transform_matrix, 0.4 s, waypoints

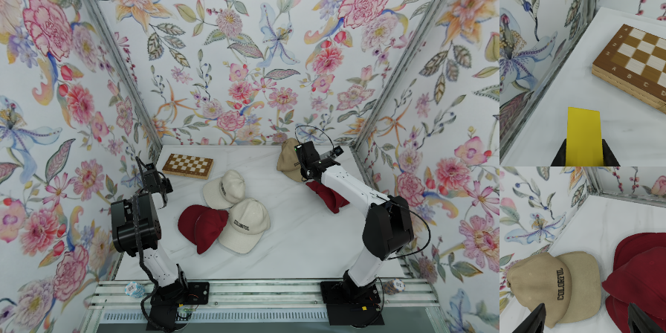R 444 -240 208, 67 -48 -56, -73 -55 -40, 70. L 435 473 74, 74 32 -59, 40 -92 0, 23. Camera -131 59 877, 64 -1 -77, -1 -100 0
right matrix: 0.115 -0.729 0.675 0.444 -0.677 -0.554 -0.484 -0.240 0.727 -0.402 -0.557 0.208; gripper: 0.070
left matrix: 0.539 0.400 0.741 0.435 0.237 -0.916 0.323 0.473 0.808 0.002 -0.589 0.074; gripper: 0.023

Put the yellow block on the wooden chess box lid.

right matrix: 0.114 -0.728 0.676 0.444 -0.678 -0.554 -0.483 -0.240 0.726 -0.403 -0.557 0.208
left matrix: 0.549 0.416 0.725 0.549 0.250 -0.909 0.333 0.442 0.798 -0.002 -0.603 0.080; gripper: 0.000
